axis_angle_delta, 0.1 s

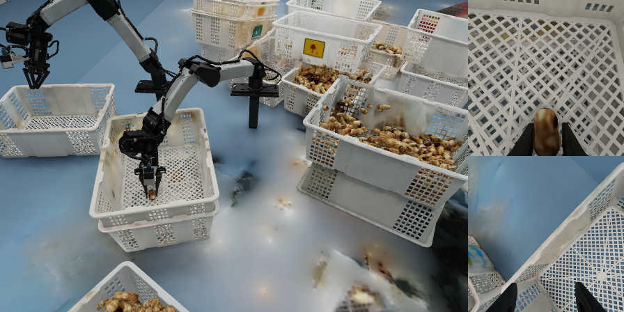R 204 -628 308, 65 -10 -76, -56 -74 -37, 59. L 519 -137 89, 65 8 -75, 25 -96 12, 29. Camera 1200 188 911, -73 -4 -68, -6 100 0

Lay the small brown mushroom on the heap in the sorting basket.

right position: 6.5 5.2 -1.8; rotation: 0.23 0.37 0.90 14.4; gripper: 6.0
left position: 0.0 -0.1 -0.1; rotation: -0.78 -0.53 -0.34 0.2; gripper: 2.4
